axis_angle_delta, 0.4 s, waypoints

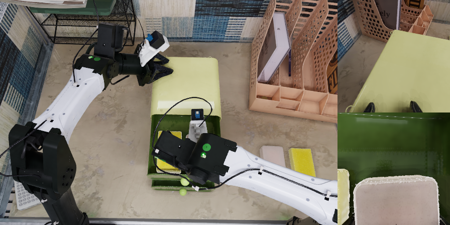R 219 -31 176, 45 -10 -89, -1 -99 10, 77. L 455 60 239, 26 -86 -43, -96 -29 1, 35. Camera 10 40 858, 43 2 -90, 2 -100 -1

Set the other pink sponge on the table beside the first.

right position: 0.1 -0.4 -0.2; rotation: 0.78 0.61 0.14 0.8; gripper: 7.8
left position: -0.4 0.6 -2.9; rotation: 0.45 0.84 0.29 6.5; gripper: 3.6
